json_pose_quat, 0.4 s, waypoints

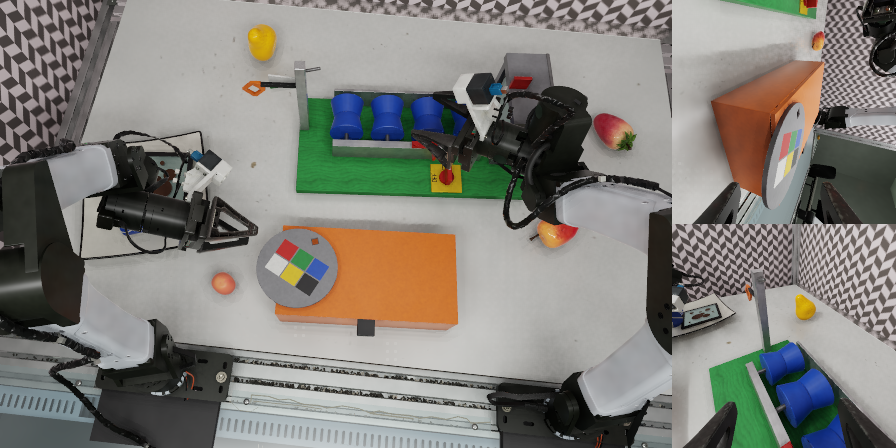R 407 -61 155, 40 89 -20, 91 -41 1, 70. L 205 201 103, -1 -93 -38, 0 -38 93, 53. Camera -11 50 799, 33 2 -94, 10 -99 1
{"right": {"position": [0.407, -0.061, 0.155], "rotation": [0.341, -0.650, -0.422, -0.533], "gripper": 0.070}, "left": {"position": [0.205, 0.201, 0.103], "rotation": [0.557, 0.831, -0.001, -0.004], "gripper": 0.053}}

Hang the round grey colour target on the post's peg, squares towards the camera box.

{"right": {"rotation": [0.342, -0.649, -0.422, -0.532]}, "left": {"position": [0.195, 0.185, 0.088], "rotation": [0.540, 0.841, -0.023, -0.011], "gripper": 0.052}}
